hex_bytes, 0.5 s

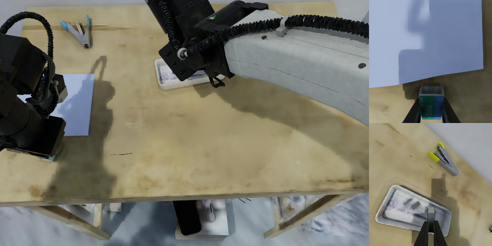R 14 459 398, -4 75 66, 78 -38 49, 7. L -253 535 222, -1 100 9, 98 3 -20, 26. Camera 555, 1 89 45, 100 -1 0

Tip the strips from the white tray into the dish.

7EC6EE81A3DF7FA518F5E7FB8067FF7F47F87F7BDC
